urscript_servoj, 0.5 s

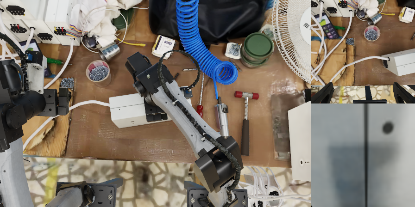R joints 37 116 105 -79 1 116, 310 0 139, 0 -1 -100, -98 -18 0, 93. L joints 12 78 99 -84 7 11, 279 269 321, 46 -2 -89, -2 -100 1, 93. Camera 107 -10 953, 24 1 -97, 4 -100 0
servoj([0.6405, 2.0235, 1.8289, -1.3852, 0.0121, 2.0329]) # right
rq_move(0) # right
servoj([0.2105, 1.3641, 1.7354, -1.4730, 0.1195, 0.1997]) # left
rq_move(2) # left

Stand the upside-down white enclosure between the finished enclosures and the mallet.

servoj([0.6397, 2.0279, 1.8509, -1.4044, -0.0030, 2.0231]) # right
rq_move(1) # right
rq_move(0) # left
